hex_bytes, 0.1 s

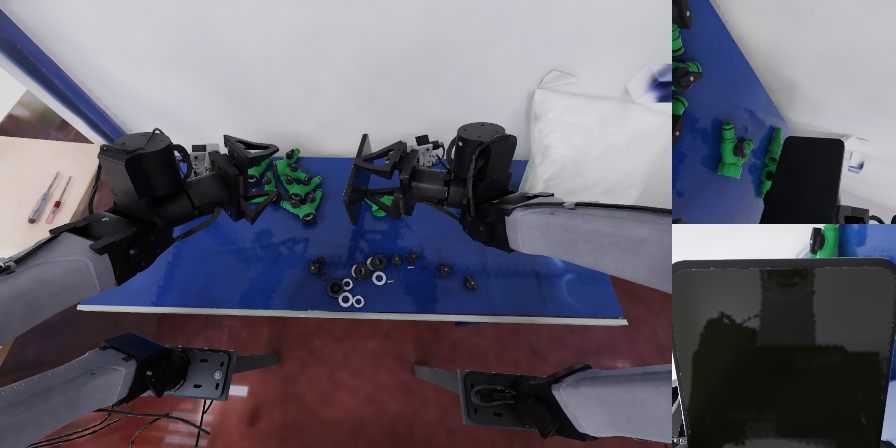R 41 408 282, -89 28 36, 22 96 -18, 81. L -132 385 283, 69 39 61, 22 -92 33, 92. Camera 548, -3 90 43, 100 4 0

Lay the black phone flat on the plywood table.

7F982F83C82080183547F7D281483F7AF7F47C0000
